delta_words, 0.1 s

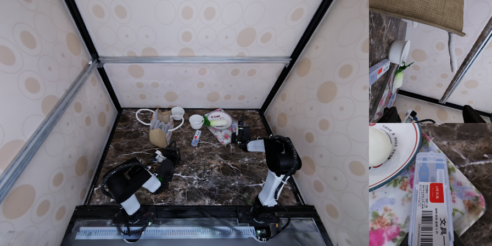R 369 859 602, 12 67 73, 99 -8 -9, 38. L -39 744 448, 21 5 98, -28 -95 11, 66. Camera 892, 1 77 64, 100 -1 0

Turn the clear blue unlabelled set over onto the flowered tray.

R left 2 down 6 near 5 tipnear 1 close 14 L tipaway 0 close 1
